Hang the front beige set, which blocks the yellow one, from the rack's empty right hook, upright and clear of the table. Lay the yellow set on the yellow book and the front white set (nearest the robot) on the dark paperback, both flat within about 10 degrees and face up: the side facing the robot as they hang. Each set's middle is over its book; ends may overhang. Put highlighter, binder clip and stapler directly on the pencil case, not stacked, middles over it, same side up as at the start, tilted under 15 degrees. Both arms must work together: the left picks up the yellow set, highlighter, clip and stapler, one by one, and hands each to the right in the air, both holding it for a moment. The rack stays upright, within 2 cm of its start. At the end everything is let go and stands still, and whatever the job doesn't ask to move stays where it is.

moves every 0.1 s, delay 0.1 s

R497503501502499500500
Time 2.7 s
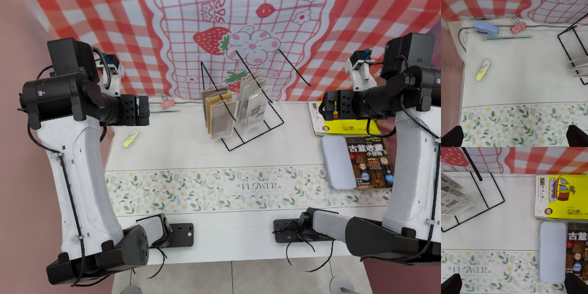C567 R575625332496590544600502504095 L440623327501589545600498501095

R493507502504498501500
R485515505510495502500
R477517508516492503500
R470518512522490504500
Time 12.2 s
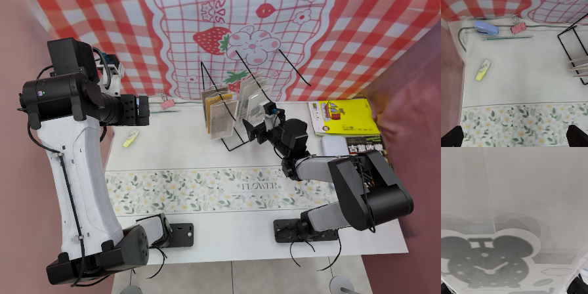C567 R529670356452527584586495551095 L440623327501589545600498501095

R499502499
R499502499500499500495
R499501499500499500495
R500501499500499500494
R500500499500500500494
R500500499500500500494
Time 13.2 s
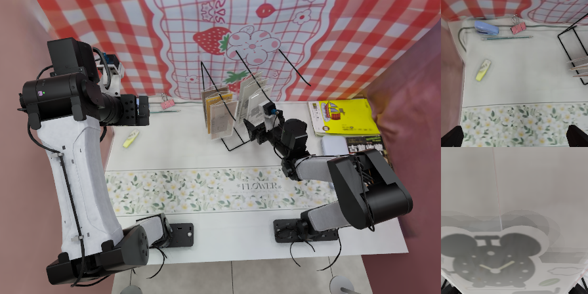C567 R528670356451527583586495552084 L440623327501589545600498501095

R501500499500500500495
R501500499500500500507
hold
hold
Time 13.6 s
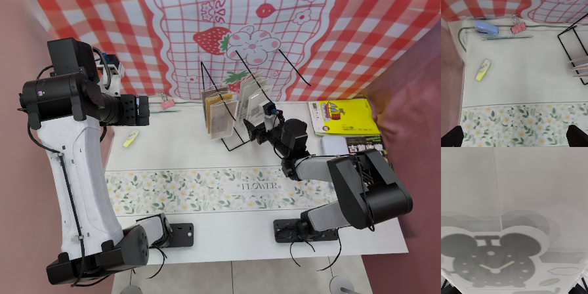C567 R528670356451527583585495552084 L440623327501589545600498501095

hold
R502501497
R503501495
R505502490
R507502486499501500500
R509502482
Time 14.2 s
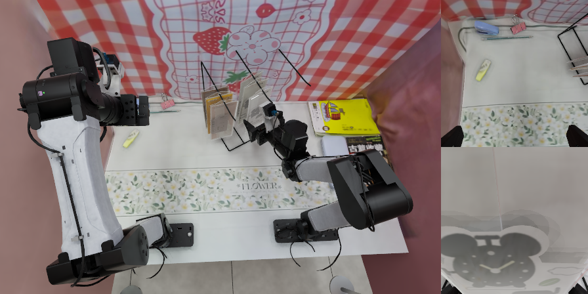C567 R528670355451527583585495552084 L440623327501589545600498501095

R510501480500502500500
R511499481
R511497482501502500500
R512495483502502500500
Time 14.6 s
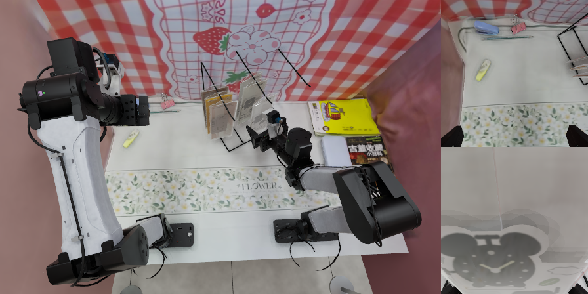C567 R531671349452527583586496551084 L440623327501589545600498501095

R512494482503502500500
R509497487
R508499489501502500500
R508500490501502500500
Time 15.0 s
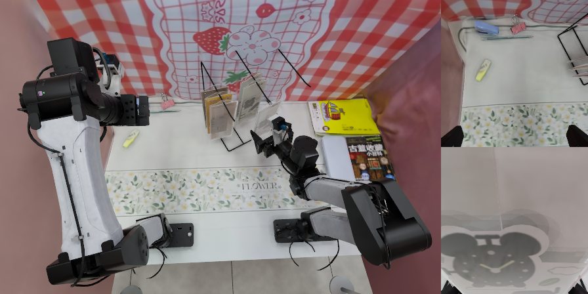C567 R534669344453524585586494550084 L440623327501589545600498501095

R509499489
R509498490502503501500
R507498492
R507500492
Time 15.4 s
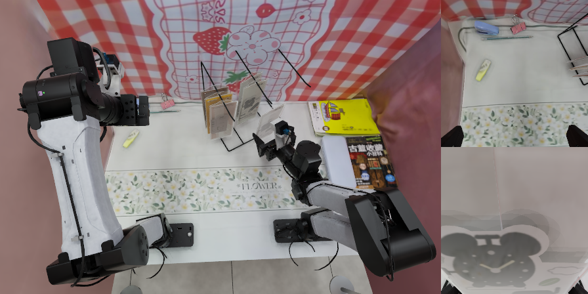C567 R535669341453523585587494549084 L440623327501589545600498501095

R507497493502502501500
R508496493502503501500
R506498495
R505498497
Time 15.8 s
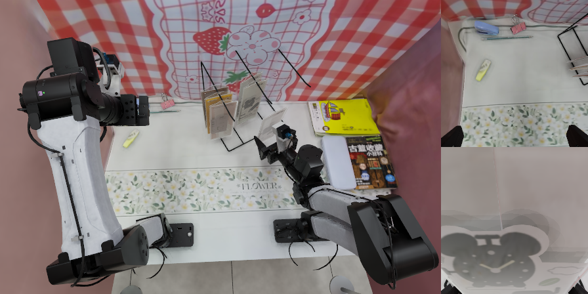C567 R537669338454522586587494548084 L440623327501589545600498501095

R504500499
R504502499
R504502499
R504502499
R504502499
R504502499
R504502499
R504502499
R504502499
R504502499
R504502499
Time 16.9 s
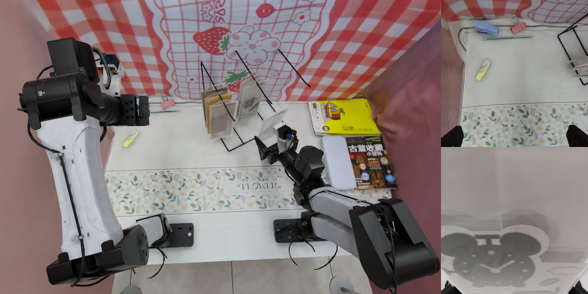C567 R537668338454521586587493548084 L440623327501589545600498501095

R503502500
R503502500
R506503499498502500505
R508503499496502499500
R515505499492503499500
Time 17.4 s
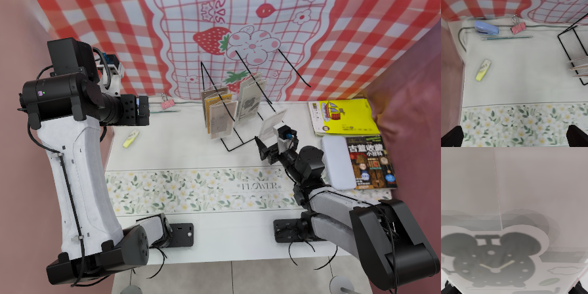C567 R537668338454521586588494548084 L440623327501589545600498501095

R519506498488503498500
R524508498482503497500
R525511497478502497500
R529517492473501496500
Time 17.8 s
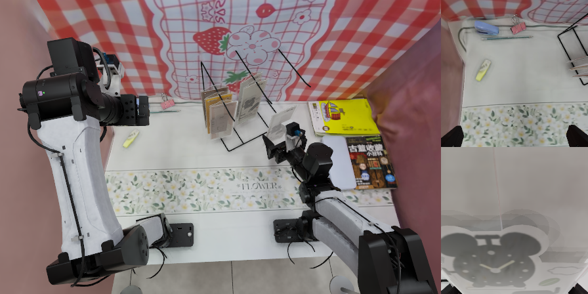C567 R545667339460528587590496542084 L440623327501589545600498501095

R530524487469500496500
R531526482468500496500
R529523479468500497500
R529521476468500497500
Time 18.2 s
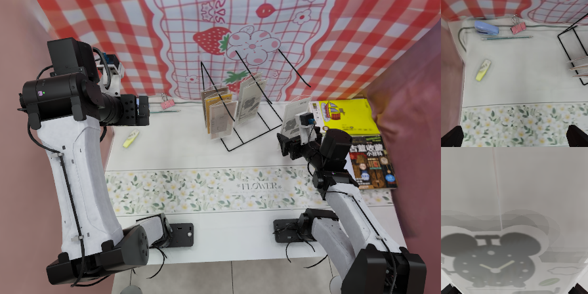C567 R558669339468550581593500536084 L440623327501589545600498501095

R530519474468500497500
R531516471469500497500
R531513469469500497500
R531510466470500496500
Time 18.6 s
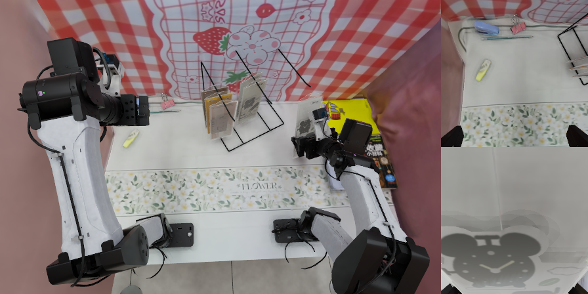C567 R571672336476571566595505530084 L440623327501589545600498501095

R532508464470500495500
R520507469477500497500
R521506467477500496500
R524505465476502496500
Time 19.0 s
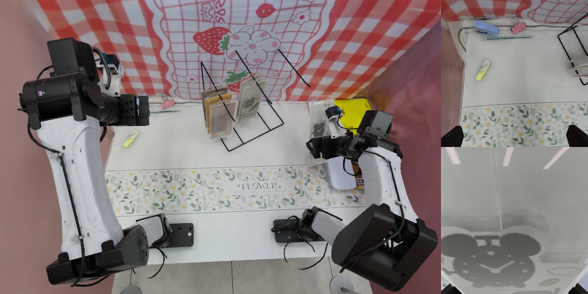C567 R582673330482585549596506526084 L440623327501589545600498501095

R522502471479502497500
R526501470479503496500
R527502467477502496500
R524501469480502497500
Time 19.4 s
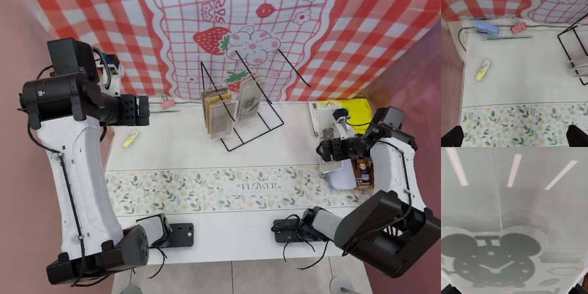C567 R591674324488593534597504522084 L440623327501589545600498501095

R527501468479503496500
R528501466478503496500
R525501468479503497500
R529503468478504498500
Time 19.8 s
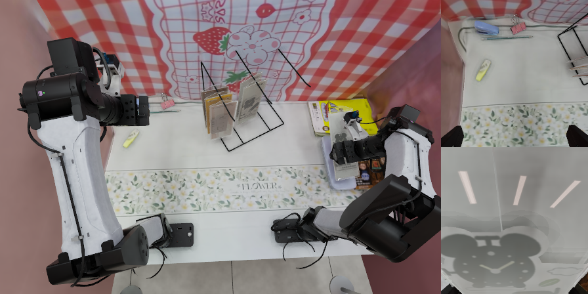C567 R601674319496598520599501516084 L440623327501589545600498501095

R530503468478504498500
R529503470478504499500
R530506471478504499500
R531508472478503500500
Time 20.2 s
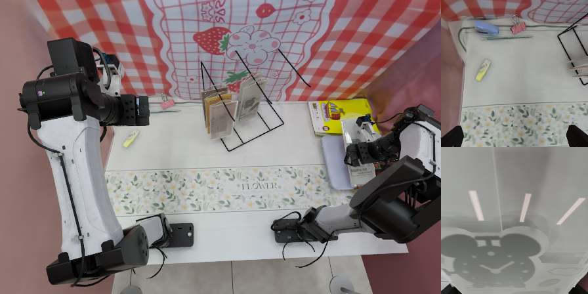C567 R613675314501600504599498511084 L440623327501589545600498501095

R533509473479504500500
R533513474480504501500
R530516476481503502500
R523514479483502503500
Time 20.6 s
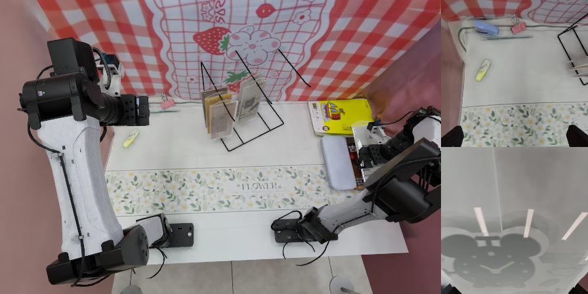C567 R626680311504599489600497505084 L440623327501589545600498501095

R513517482486501503500
R505517485489500503500
R501516487492500503500
R499517488493500504500
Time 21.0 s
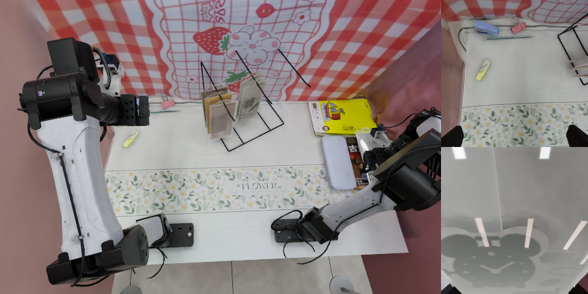C567 R632686309504598481600497504084 L440623327501589545600498501095

R496517488494500504500
R493516487494500504500
R492515487494500505500
R493513488494500504500
